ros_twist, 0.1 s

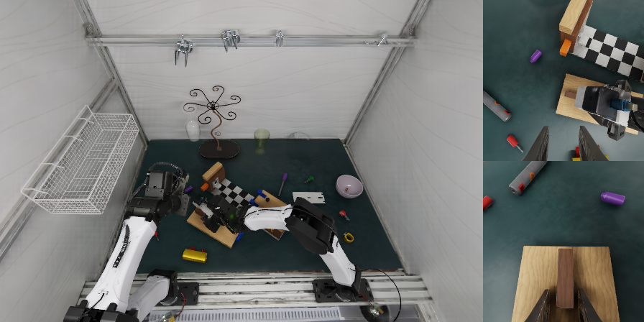R 277 200 42, 37 64 -68, 87 -49 0, 28. L 261 261 193, 55 -16 -82, -27 -96 1, 29. Camera -135 66 887, 64 -2 -76, -2 -100 1

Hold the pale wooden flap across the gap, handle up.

right_twist: {linear: {x: 0.000, y: 0.000, z: 0.000}, angular: {x: 0.00, y: 0.00, z: 0.00}}
right_gripper: {position: 0.024}
left_twist: {linear: {x: 0.000, y: 0.000, z: 0.000}, angular: {x: 0.00, y: 0.00, z: 0.00}}
left_gripper: {position: 0.029}
